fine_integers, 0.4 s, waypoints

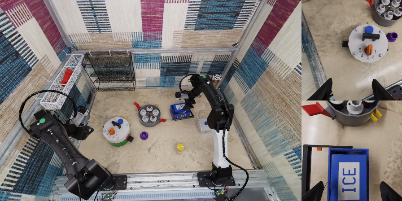R 456 -170 131, 0 50 -87, 99 14 8, 88. L 217 396 262, 52 -24 -82, -42 -91 0, 65. Camera -113 60 882, 63 -1 -78, -3 -100 -1
45640,-16997,13144,-17754,-20939,-5586,8788,21666,39611,26168,28115,-6262,8785,6536

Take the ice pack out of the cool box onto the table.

45388,-16967,10149,-17725,-20496,-4797,8894,21667,39612,26142,28113,-6258,8779,6634
